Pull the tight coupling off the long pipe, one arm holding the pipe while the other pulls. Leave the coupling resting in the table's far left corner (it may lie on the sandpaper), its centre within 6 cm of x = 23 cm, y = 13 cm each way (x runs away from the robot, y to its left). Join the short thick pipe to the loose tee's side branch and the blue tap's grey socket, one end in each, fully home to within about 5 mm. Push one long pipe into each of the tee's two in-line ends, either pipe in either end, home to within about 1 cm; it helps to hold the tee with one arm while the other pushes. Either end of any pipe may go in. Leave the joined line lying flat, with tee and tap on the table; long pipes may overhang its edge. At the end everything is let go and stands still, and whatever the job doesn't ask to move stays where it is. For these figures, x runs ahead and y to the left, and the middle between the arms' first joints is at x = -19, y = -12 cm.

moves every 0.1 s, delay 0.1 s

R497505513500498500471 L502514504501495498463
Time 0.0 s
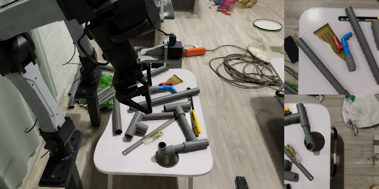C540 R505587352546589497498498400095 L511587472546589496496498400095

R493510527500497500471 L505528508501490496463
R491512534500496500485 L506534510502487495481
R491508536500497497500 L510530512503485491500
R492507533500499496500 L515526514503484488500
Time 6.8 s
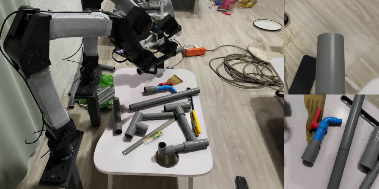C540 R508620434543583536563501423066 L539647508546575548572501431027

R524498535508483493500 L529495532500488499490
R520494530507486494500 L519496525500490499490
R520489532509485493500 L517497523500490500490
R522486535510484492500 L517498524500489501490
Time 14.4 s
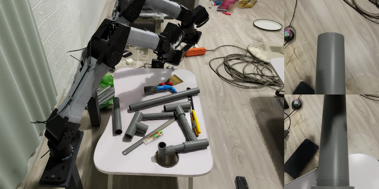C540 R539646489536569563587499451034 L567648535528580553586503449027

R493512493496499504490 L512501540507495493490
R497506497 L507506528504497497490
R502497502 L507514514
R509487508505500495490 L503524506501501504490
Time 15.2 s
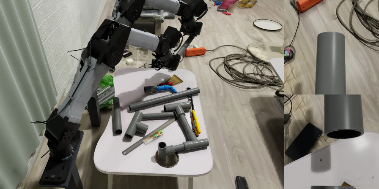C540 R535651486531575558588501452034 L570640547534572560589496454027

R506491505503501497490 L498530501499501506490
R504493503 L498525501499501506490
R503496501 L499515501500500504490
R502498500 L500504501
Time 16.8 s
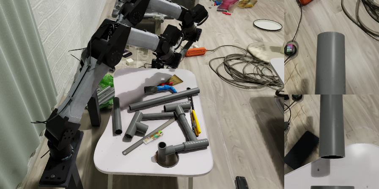C540 R537649487533573560588499452034 L570649548530575559588501453027

R501515499 L491487500500523499490
R503530499 L492477502500525496490
R504535499 L499471502501522493490
R501542497 L496469492501525493490
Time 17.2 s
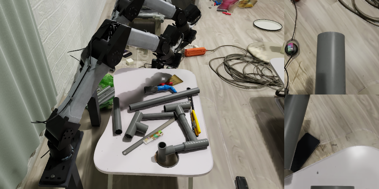C540 R538650488534572561588499452034 L564650548536578551579503439027

R499542496 L489472481501528494490
R499533497 L479474473500530495490
R500525498 L477471472501530494490
R500518498 L487472479502524493490
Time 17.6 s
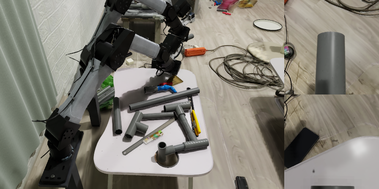C540 R538659488533573560588499452034 L557645544547578541564502423027

R499515497 L486475477501525494490
R498515496 L482480473501527495490
R497516495 L484487477500522496490
R497516495499500501523 L481487477500524496490
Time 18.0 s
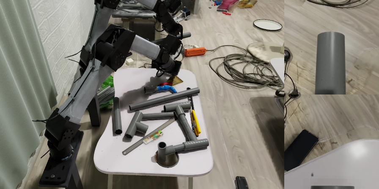C540 R538659489534571561588499452034 L550640538556577530546501411027

R497516495499500502523 L479488474499526496490
R498513496499500501520 L470492468499530498490
R499508498 L466491466498532498490
R498507497 L466491464498533498490
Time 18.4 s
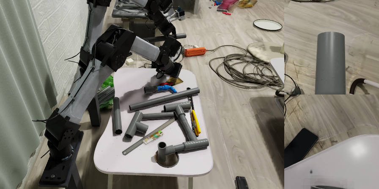C540 R538661488534571561588499452055 L541638533561577518527501404027

R498507497 L466493462498534498490
R498499497 L464495459497534499490
R497492496498500502500 L463496458497535499490
R497479497 L462496457496535499490
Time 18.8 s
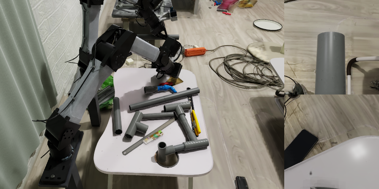C540 R538661488535571562588499452055 L531635527562578501499502400027

R497466497 L461496456495535499490
R495453492 L463496451495534499490
R494440488 L465495448496533500490
R496439491 L476493457496525498490
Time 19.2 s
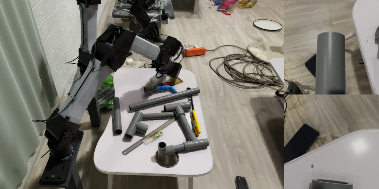C540 R537661486532575559588501452055 L520635519557580483470501405027

R495436488503499497500 L478494454496524499490
R491441484503499497500 L479497449496524501490
R490454485502499498500 L483498455496520501490
R489453484503498498500 L482498451496521502490
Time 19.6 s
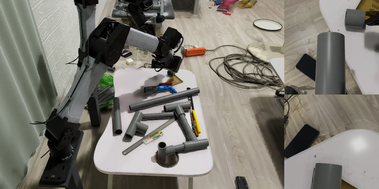C540 R535650482532575558587500451055 L514634510550582473450503414027

R489450483504498497500 L480498449497522503490
R490454486504498497500 L482500456497518503490
R489451483504498496500 L479500454498519504490
R486451479505498496500 L477500452499521505490
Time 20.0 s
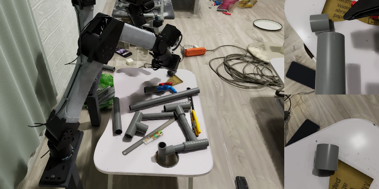C540 R533645476532576557587501451055 L511633499542584466434503425027

R487459482504497497500 L479501458498517504490
R486462478506497496500 L479500459497517505490
R484467474507496495500 L478501460497517505490
R481472470506496495500 L478502460497517506490
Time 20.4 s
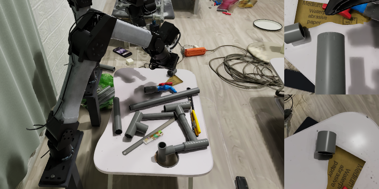C540 R529641468531576557587501451055 L508633489533586463421504438027

R484468471508496494500 L481502466496512505490
R486465474510496492500 L484501478496506504490
R484468472510495492500 L487501486495502503490
R483470471510495491500 L489501487495501502490
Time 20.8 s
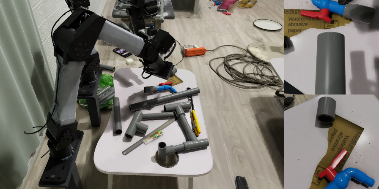C540 R522641454530576558587503451055 L505633484527588461415503448027

R484471472510494491500 L490501486494501502490
R483472472510494491500 L490501486494501502490
R484473472509494491500 L493499488495501502490
R483475471509494492500 L496498491495501500490
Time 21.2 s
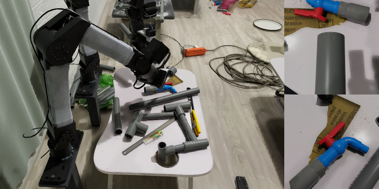C540 R516641441530573561588503452055 L503634482525588460414500448027

R482476471509494492500 L499498493496501500490
R481478471509493492500 L500499496
R480479471508493492500 L501499498
R480480471508493492500
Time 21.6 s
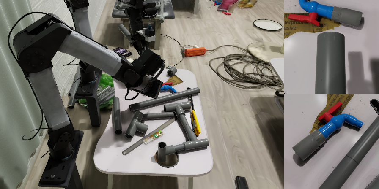C540 R510641428531570564588504453055 L503633480524587457414498449027

R479482471507493492500
R477484470507492493500
R475487470506492495500
R474489469506491496500
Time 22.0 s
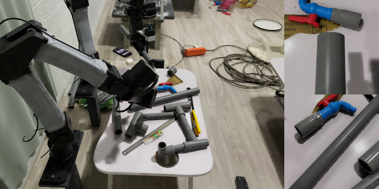C540 R505640415534565568589502454055 L503633480524587456414498449027

R471491469505491496500
R470493469505490496500
R468496471505490497500
R468499472505490497500
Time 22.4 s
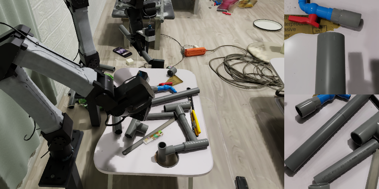C540 R501640402535563570589501454055 L503633480524587456414498449027

R468501476505490497500
R473498487505490497500
R476498493505490497500
R480499495505491498500
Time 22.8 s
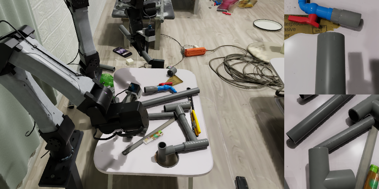C540 R495643391534562571590501456055 L503633480524587456414498449027

R482500493504493499500
R484498494504495498500
R486495497504495498500
R489494499504495498500
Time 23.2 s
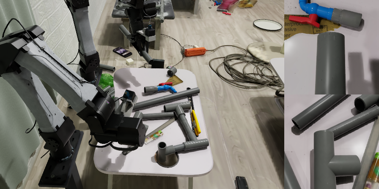C540 R492645386532561572591501459055 L503633480524587456414498449027

R489494501504496499500
R491493501504496498500
R492492500504497498500
R493493500505497499500
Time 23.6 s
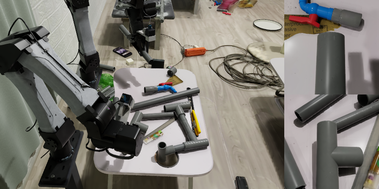C540 R490647384531561573592500461055 L503633480524587456414498449027

R494491502505498499500
R496488504505498498500
R497486506504498498500
R498487506505499498500
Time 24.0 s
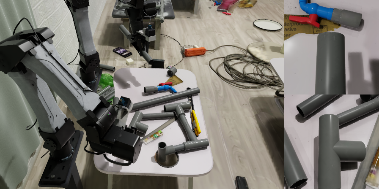C540 R489648383530561573593500462055 L503633480524587456414498449027

R498487506505499499500
R498487506504499499500
R498488505504499499500
R500490503
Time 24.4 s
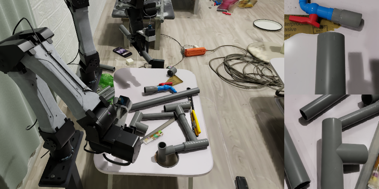C540 R488647384530559575593501463055 L503633480524587456414498449027

R501494501
R500498501
hold
hold
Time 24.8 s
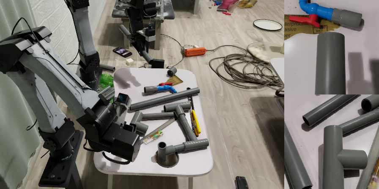C540 R488645385530557577593501463055 L503633480524587456414498449027

hold
R505512507499500500491
R510524516499501500491
R511528517499501500495
R511528512500503501500
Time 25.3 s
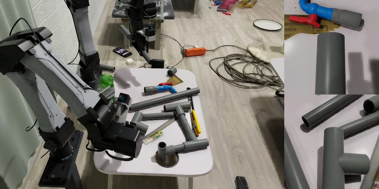C540 R489648388528557577594500465047 L503633480524587456414498449027

R514525504499504499500
R511523501498504499500
R507522500498503499500
R505521498498502499500
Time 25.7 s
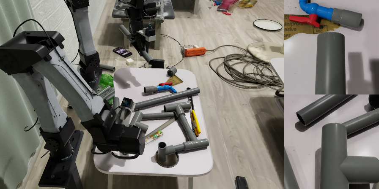C540 R491655391529557577593502464047 L503633480524587456414498449027

R503521498
R502517498
R501511499
R500508499498501499460
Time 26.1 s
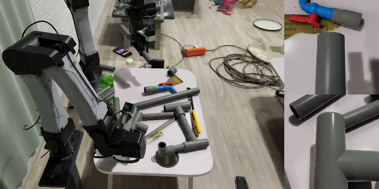C540 R492659391529556577593502463047 L503633480524587456414498449027

R499508499498501500460
R497508500498501501468
R497508499498501502467
R497508499498501502467
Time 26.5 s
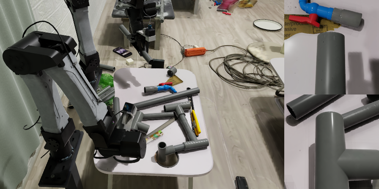C540 R492659390531556577593500463033 L503633480524587456414498449027

R497508499498501502490
R496508499497501502490
R496508498497500503490
R496495498497500503490 L495503486503506500490
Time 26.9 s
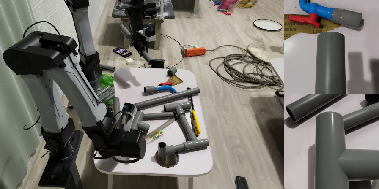C540 R493659391532554578593499462033 L503633480524587456414498449027

R496483498497500503490 L491506472505512501490
R497480498497500503490 L489506471505512501490
R500475501497497502490 L486505469506513501490
R502472505497495501490 L485506469508513500490
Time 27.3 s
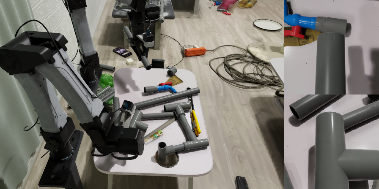C540 R491657390531558575592501462033 L501635472517588456408498461027

R502475505498495500490 L487507474507511501490
R501479508496491500490 L486507471507511501490
R501484511494487501490 L487508471507512501490
R502486511495488500490 L487508475506510501490
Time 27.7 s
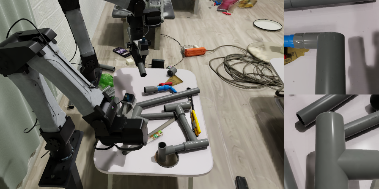C540 R491652392524563574595501468033 L498636461509591460403499477027

R502488511494487500490 L488507474506510501490
R501489511493487501490 L490507476507508500490
R502489511493486500490 L490507476507508500490
R503488511493487500490 L491507480505505500490
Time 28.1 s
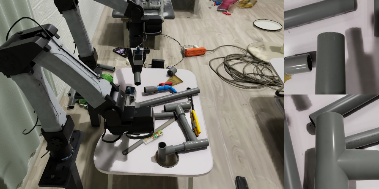C540 R491650396513569572598501482033 L495638451501594465400499493027

R502490509494488500490 L494506486504502499490
R501490509495488500490 L496506489503501499490
R502490507496490500490 L496505491
R502490505498493499490 L498504495
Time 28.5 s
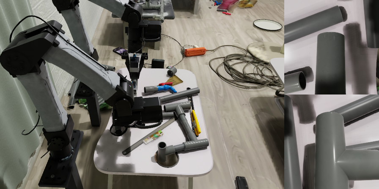C540 R492650399503574567600502494033 L493640445498595468400498500027

R502490503499495499490 L498505497
R502490502501497498490 L498505496
R503490502501498498490 L498505494
R504490502502498498490 L498505493
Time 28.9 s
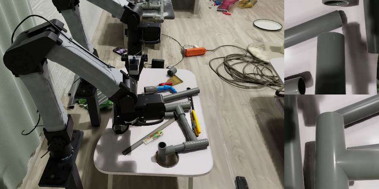C540 R491650399500576565600502498033 L493641443498595469400498500027

R504490502502498498490 L499505495
R503491502502499498490 L499504498
R501494502 L499503500
R500496502 L499503501
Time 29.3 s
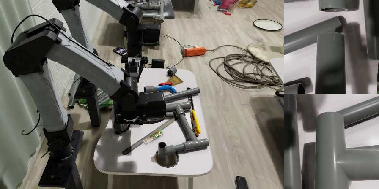C540 R492648400500576565600501499033 L493642441499595469400499500027

R500496502 L498503501
R501496502 L498503501
R501496502 L498502501
R502496502
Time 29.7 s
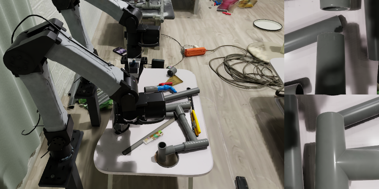C540 R492648400499576565600502499033 L492643441499595469400498499027

R501497501
R501498501
hold
hold
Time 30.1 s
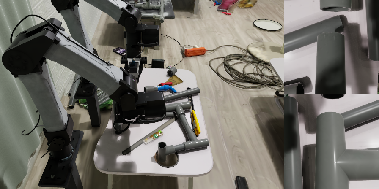C540 R492647400500575566600501499033 L492642441500595469400499498027

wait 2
L498509493495499500490
L498516487490497499490
L498515486490497499490
L502506485492498498490
